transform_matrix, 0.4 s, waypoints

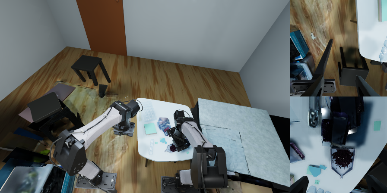R 218 -211 67, 1 0 -100, -90 -43 -2, 92. L 214 89 151, -1 0 -100, -8 -100 0, 54. Camera -122 -19 881, 65 1 -76, 5 -100 3
right matrix: 0.427 -0.904 0.015 0.218 -0.904 -0.427 0.005 -0.211 0.002 -0.015 -1.000 0.067; gripper: 0.092
left matrix: 0.997 -0.081 -0.005 0.214 -0.081 -0.997 0.003 0.089 -0.006 -0.003 -1.000 0.151; gripper: 0.054

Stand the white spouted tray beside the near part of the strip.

right matrix: 0.417 -0.909 -0.015 0.211 -0.909 -0.417 0.000 -0.208 -0.007 0.014 -1.000 0.064
left matrix: 0.996 -0.086 -0.008 0.213 -0.086 -0.996 0.006 0.090 -0.008 -0.005 -1.000 0.151; gripper: 0.055
